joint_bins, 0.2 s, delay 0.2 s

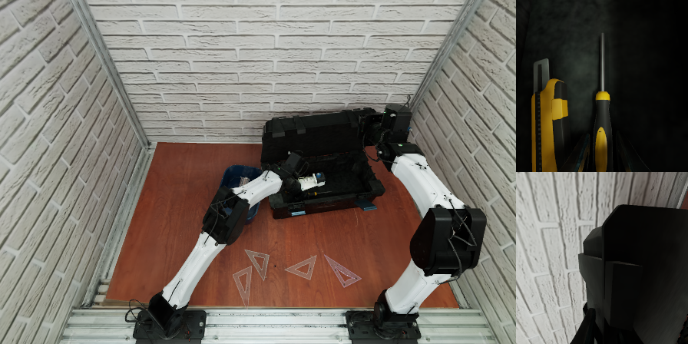R joints 0 100 88 -7 -5 87, 551 -294 311, 94 8 -34, -33 -5 -94, 17. L joints -39 151 129 -36 18 36, 449 -133 19, 19 -56 -81, -98 -20 -9, 27. Camera -118 53 878, 62 0 -78, 0 -100 0

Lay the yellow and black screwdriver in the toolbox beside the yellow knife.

128 128 128 128 128 128 33 129 119 126 119 128 129 79
